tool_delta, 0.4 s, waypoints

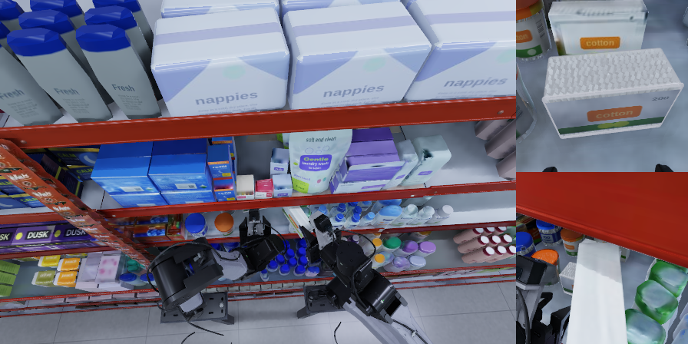R 118 745 263, -51 30 81, 84 0 54, 22. L -31 922 347, -5 41 91, 100 -1 6, 58. Camera 980, -2 86 51, 100 2 0

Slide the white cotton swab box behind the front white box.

R500500500500500500494 L508482455484501507499
